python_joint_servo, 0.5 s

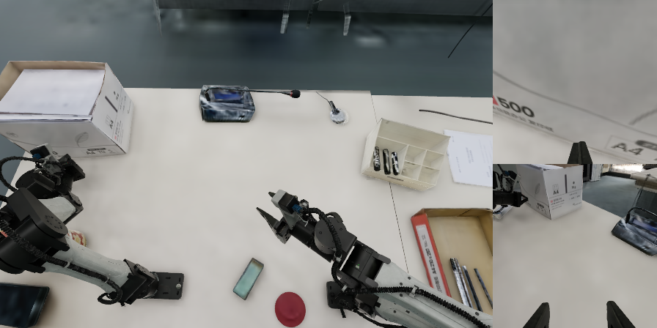R joints 55 59 29 15 2 0, 210 -17 220, 57 77 -27, 80 -60 0, 46. L joints 50 115 46 47 27 8, 366 635 78, 87 35 -34, 39 -92 3, 0. Camera 58 26 835, 38 2 -92, 5 -100 0
right.servo_j([0.963, 1.031, 0.505, 0.255, 0.028, 0.006])
right.gripper.move(0.046)
left.servo_j([0.879, 2.003, 0.802, 0.820, 0.463, 0.144])
left.gripper.move(0.000)

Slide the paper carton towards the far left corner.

left.servo_j([0.799, 1.889, 0.691, 0.873, 0.412, 0.121])
